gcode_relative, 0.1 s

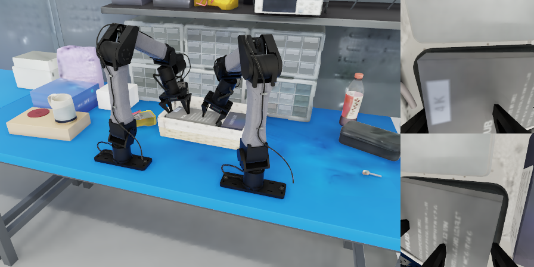R 269 -11 84, 16 39 -91, 3 -92 -39, 55. L 281 125 82, 5 -28 -96, -4 -96 27, 73. Camera -820 -332 635, 83 28 -48, 32 -95 0

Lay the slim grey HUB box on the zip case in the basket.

T1 G91 G1 X-1.3 Y-7.1 Z-4.4 A-0.5 B0.3 C-0.2 S54.5
T2 G91 G1 X2.9 Y6.6 Z-2.5 A0.5 B-0.1 C0.1 S72.6
